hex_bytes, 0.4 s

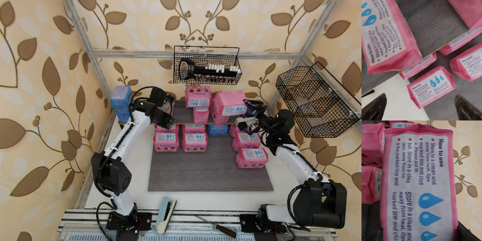R 297 548 544, -61 -1 79, 2 -100 -1, 70. L -86 637 538, 17 84 51, 85 14 -51, 92. Camera 882, 0 77 64, 100 0 0

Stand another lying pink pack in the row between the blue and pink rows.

A376F271CA927FD9F5AFD84B7C07CB8678736EE000
